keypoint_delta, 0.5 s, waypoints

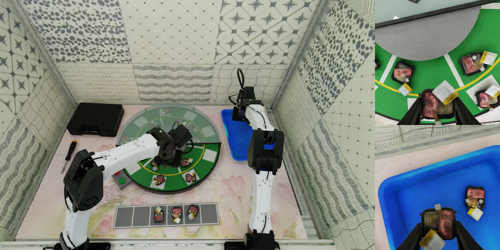R 288 806 713, 9 85 51, 98 0 -18, 43. L -67 774 431, 0 96 26, 99 4 -14, 42. Camera 874, 1 77 63, 100 -1 0

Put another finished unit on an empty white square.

R500490499521498500483498507 L498489499490497501525501497
